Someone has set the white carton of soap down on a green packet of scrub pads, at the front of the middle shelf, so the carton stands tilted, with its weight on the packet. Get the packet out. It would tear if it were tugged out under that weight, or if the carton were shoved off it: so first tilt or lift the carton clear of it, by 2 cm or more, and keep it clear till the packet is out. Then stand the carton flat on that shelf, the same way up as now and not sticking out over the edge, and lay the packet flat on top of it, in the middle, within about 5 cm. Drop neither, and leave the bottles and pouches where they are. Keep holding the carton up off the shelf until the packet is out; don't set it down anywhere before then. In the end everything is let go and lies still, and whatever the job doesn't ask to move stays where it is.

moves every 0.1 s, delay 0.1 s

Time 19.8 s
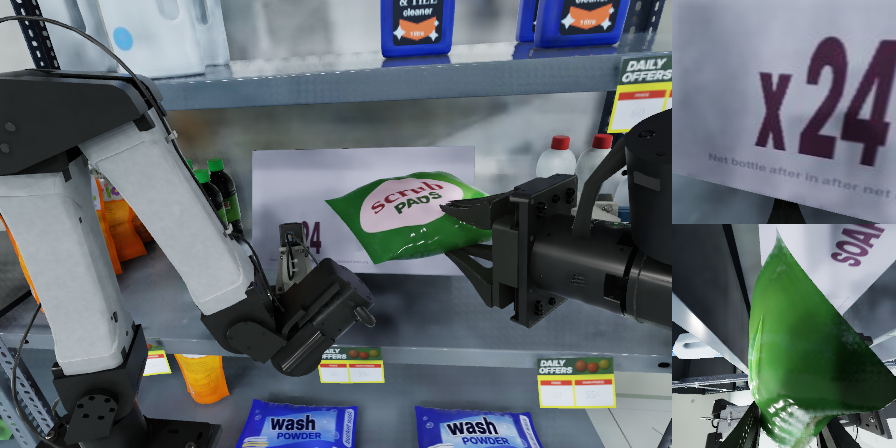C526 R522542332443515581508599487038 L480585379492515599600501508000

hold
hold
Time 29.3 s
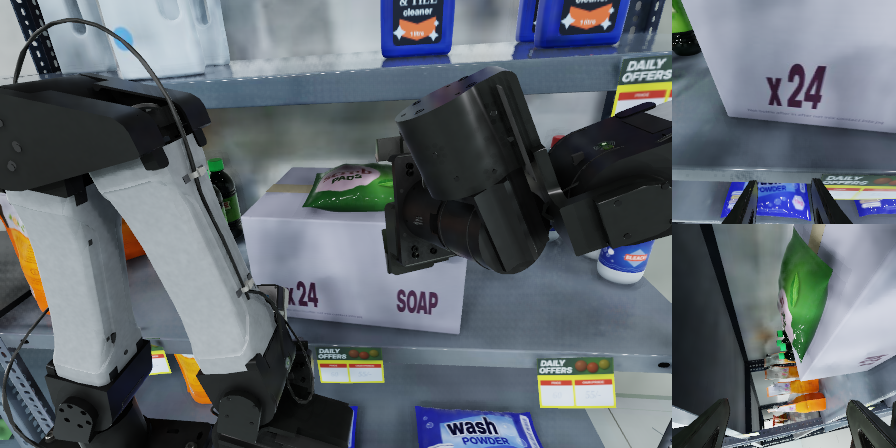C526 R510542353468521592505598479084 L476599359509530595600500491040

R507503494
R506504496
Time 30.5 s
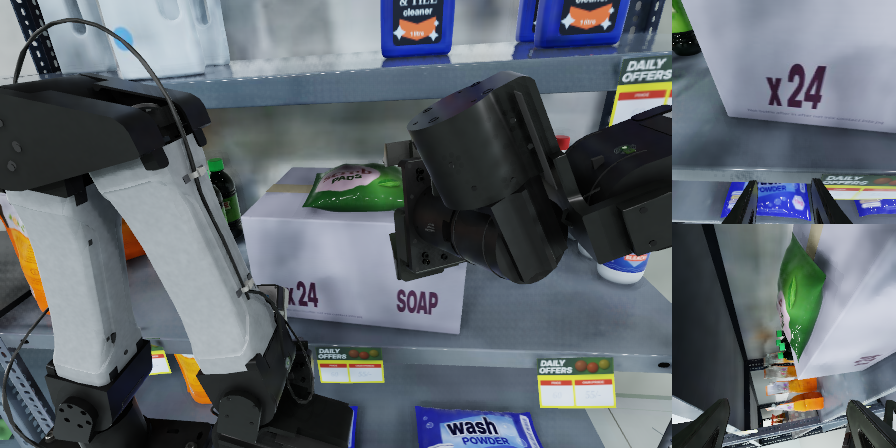C526 R512542352469521593506598480084 L476599359509530595600500491040

hold
hold
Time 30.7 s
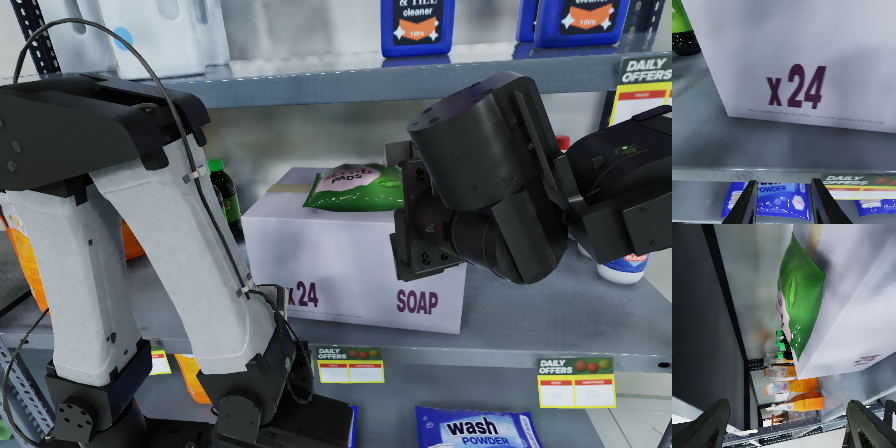C526 R512542352469521593506598480084 L476599359509530595600500491040

hold
hold
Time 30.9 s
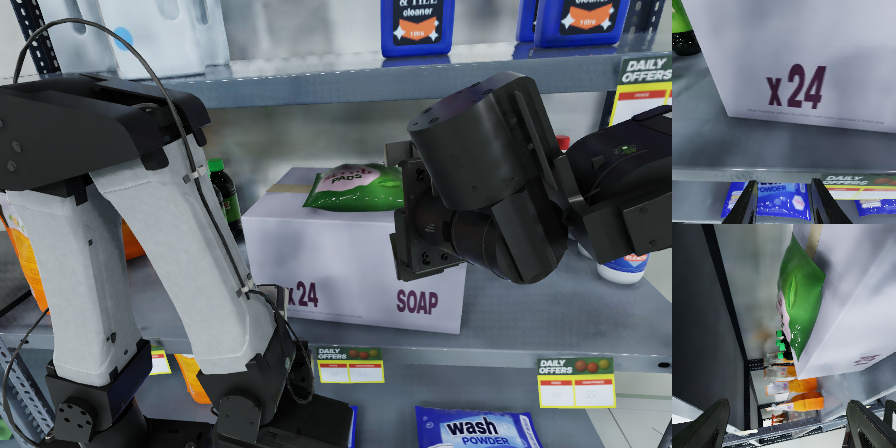C526 R512542352469521593506598480084 L476599359509530595600500491040

hold
hold
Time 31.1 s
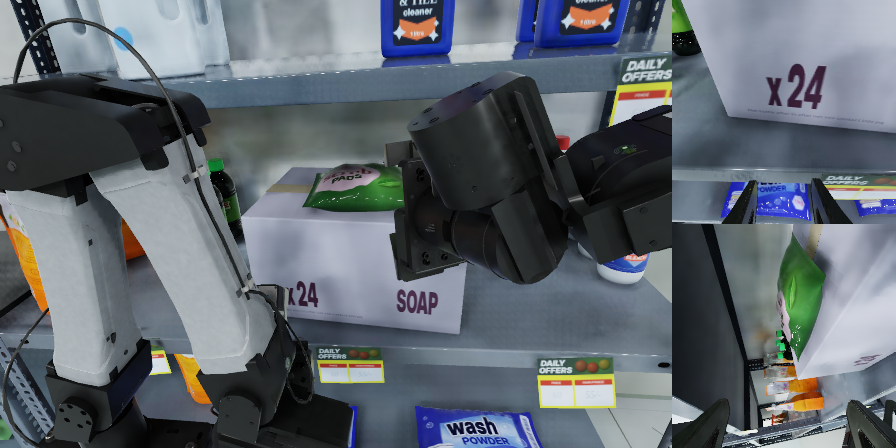C526 R512542352469521593506598480084 L476599359509530595600500491040

hold
hold
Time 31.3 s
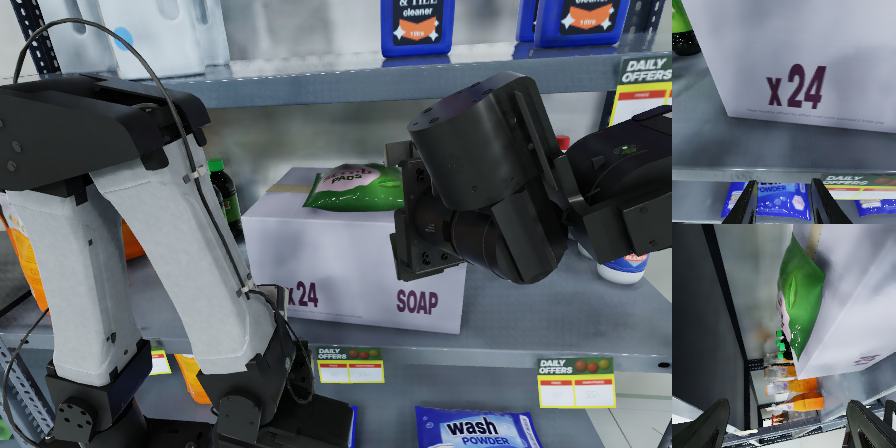C526 R512542352469521593506598480084 L476599359509530595600500491040

hold
hold
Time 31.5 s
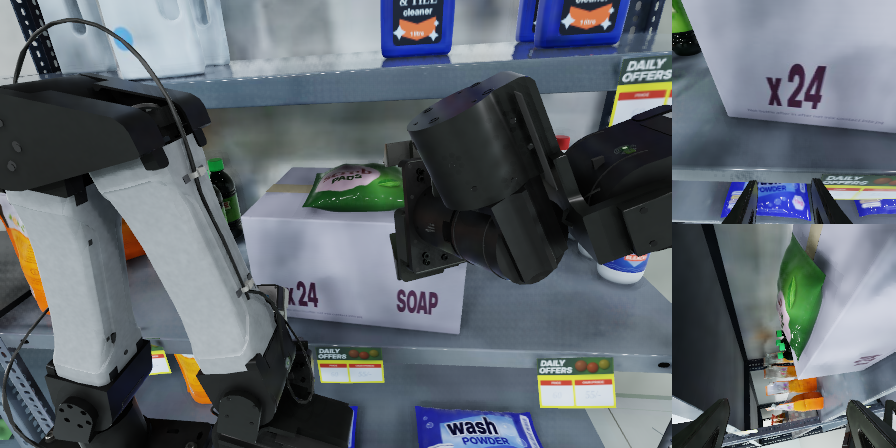C526 R512542352469521593506598480084 L476599359509530595600500491040

done
